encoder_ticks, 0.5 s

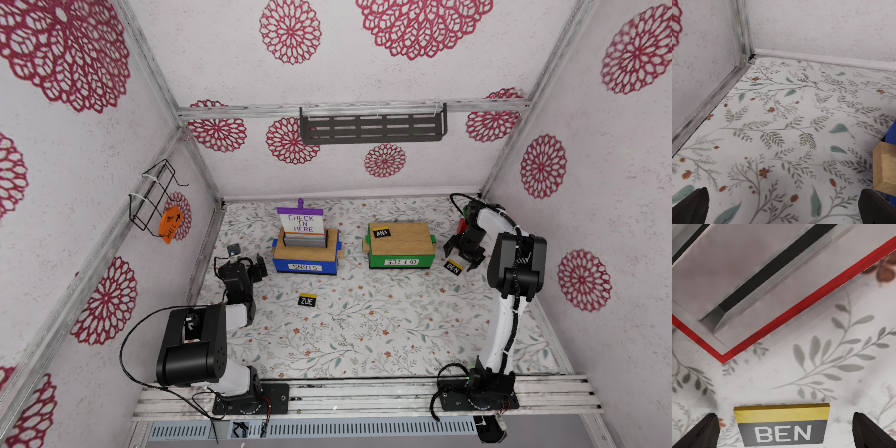R joints -11 131 103 -69 -3 37, 407 -370 20, -8 6 -99, -73 -69 2, 80. L joints 7 89 23 45 -9 -3, 387 375 100, 91 25 -34, 27 -96 -1, 92. Camera -115 52 888, 64 1 -77, -2 -100 -3
1928,3535,3222,1258,2014,2463,80,2131,3057,2308,2565,1948,2018,92

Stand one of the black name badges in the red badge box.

1930,3537,3236,1236,1999,2450,80,2131,3057,2308,2565,1948,2018,92
